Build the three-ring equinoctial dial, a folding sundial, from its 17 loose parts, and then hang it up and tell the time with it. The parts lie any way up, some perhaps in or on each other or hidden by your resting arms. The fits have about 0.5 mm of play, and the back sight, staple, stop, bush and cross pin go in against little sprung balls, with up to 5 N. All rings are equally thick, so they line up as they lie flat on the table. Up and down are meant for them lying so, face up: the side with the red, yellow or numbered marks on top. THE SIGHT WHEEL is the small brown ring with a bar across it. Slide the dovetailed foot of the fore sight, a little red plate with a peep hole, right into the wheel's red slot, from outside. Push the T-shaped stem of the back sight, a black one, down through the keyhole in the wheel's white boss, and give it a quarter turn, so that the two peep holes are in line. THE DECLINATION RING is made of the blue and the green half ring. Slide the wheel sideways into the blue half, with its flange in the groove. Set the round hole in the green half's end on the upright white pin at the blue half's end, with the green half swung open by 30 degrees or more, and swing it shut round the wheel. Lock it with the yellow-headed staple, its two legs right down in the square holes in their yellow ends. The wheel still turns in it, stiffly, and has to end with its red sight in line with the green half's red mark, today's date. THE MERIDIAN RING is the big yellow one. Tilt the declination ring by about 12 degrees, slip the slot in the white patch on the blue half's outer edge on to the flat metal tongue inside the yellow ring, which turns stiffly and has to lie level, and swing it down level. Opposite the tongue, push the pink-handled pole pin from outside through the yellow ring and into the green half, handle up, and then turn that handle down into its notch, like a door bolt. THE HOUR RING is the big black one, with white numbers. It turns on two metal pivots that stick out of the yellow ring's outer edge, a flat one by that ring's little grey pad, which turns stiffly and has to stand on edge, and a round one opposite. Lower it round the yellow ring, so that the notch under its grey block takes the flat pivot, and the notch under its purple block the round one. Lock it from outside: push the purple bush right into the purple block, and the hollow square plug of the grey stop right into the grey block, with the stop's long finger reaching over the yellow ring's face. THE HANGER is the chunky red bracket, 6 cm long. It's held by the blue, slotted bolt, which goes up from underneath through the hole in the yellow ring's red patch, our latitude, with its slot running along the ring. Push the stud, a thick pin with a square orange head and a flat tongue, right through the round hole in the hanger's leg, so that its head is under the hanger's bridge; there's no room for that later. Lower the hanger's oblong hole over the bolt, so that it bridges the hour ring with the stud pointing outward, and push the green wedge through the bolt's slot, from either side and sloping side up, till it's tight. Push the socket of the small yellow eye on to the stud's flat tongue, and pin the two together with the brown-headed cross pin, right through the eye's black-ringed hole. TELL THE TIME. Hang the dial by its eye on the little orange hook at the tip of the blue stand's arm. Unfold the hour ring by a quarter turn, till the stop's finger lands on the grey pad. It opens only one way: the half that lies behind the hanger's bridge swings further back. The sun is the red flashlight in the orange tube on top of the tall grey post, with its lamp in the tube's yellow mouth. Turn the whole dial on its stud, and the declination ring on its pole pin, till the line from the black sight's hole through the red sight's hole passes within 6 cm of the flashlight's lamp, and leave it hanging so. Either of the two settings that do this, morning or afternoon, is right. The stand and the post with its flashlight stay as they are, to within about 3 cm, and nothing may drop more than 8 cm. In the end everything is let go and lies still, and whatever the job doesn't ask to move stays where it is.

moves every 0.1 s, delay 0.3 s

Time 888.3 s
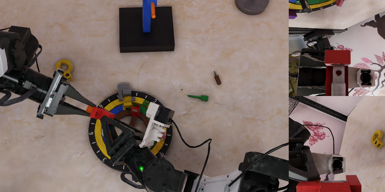C567 R480674308437506577536591522025 L474669311587542475541465584014

L495499501503501503490
L495499501503500503490
L495499501503500503490
L495499501503501503490
L495499501502501503490
L494499501502501503490
L493500501502501503490
L493500501502500503490
L493500501502500503490
L493501502502500503490
L493501502502500503490
